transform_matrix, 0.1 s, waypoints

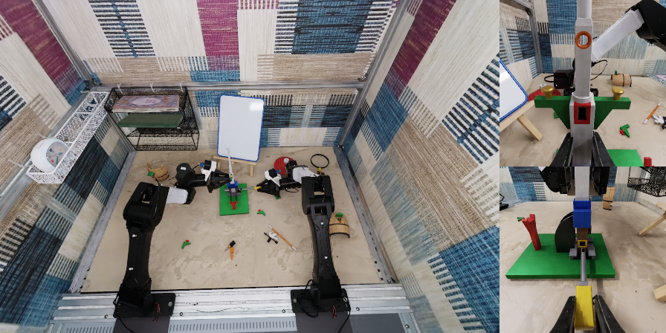R 458 -115 30, -6 98 -17, 100 6 0, 16. L 449 22 129, 4 -100 3, -100 -4 1, 18. Camera -107 -65 902, 62 -1 -78, -2 -100 -1
right matrix: -0.010 0.998 -0.058 0.458 0.171 0.059 0.984 -0.115 0.985 0.000 -0.171 0.030; gripper: 0.016
left matrix: 0.006 -0.999 0.041 0.449 0.029 -0.041 -0.999 0.022 1.000 0.007 0.028 0.129; gripper: 0.018

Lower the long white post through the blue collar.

right matrix: -0.002 0.999 -0.055 0.457 0.169 0.054 0.984 -0.116 0.986 -0.007 -0.169 0.036; gripper: 0.000
left matrix: 0.005 -0.999 0.042 0.450 0.029 -0.042 -0.999 0.022 1.000 0.006 0.029 0.130; gripper: 0.000
